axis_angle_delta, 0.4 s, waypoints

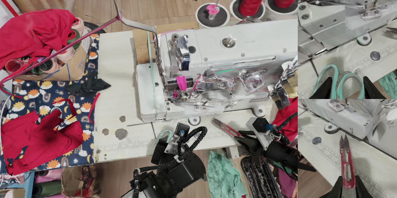R 274 -251 23, 53 61 -59, 73 -69 -5, 21. L 247 -34 46, 71 -22 -66, -32 -95 -2, 50. Camera 133 36 649, 40 2 -92, 2 -100 -1

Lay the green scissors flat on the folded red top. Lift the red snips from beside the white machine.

right position: -0.4 2.5 3.1; rotation: 0.09 -0.71 0.69 6.5; gripper: 0.0
left position: 0.0 6.2 2.1; rotation: -0.09 -0.42 0.90 8.3; gripper: 0.9
